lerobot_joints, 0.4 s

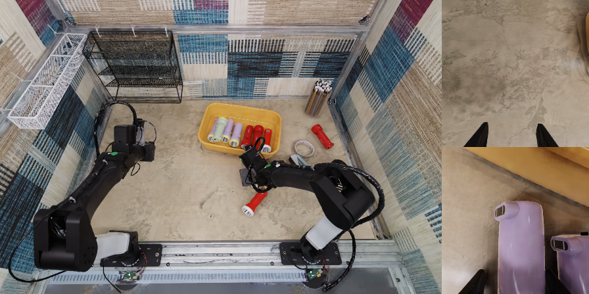R joints 38 93 43 -13 14 21, 299 -124 16, 49 9 -87, 22 -98 2, 56. L joints -4 71 46 -20 0 0, 356 277 140, 70 -6 -71, -9 -100 0, 47. Camera -158 -4 892, 56 0 -83, -1 -100 -1
{"right_j1.pos": 38.1, "right_j2.pos": 92.7, "right_j3.pos": 43.5, "right_j4.pos": -13.0, "right_j5.pos": 13.6, "right_j6.pos": 21.1, "right_grip.pos": 60, "left_j1.pos": -4.2, "left_j2.pos": 71.2, "left_j3.pos": 46.5, "left_j4.pos": -19.9, "left_j5.pos": 0.5, "left_j6.pos": 0.2, "left_grip.pos": 51}

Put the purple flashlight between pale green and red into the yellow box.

{"right_j1.pos": 37.7, "right_j2.pos": 93.5, "right_j3.pos": 43.0, "right_j4.pos": -9.7, "right_j5.pos": 12.9, "right_j6.pos": 20.4, "right_grip.pos": 60, "left_j1.pos": -4.2, "left_j2.pos": 71.2, "left_j3.pos": 46.5, "left_j4.pos": -19.9, "left_j5.pos": 0.5, "left_j6.pos": 0.2, "left_grip.pos": 50}
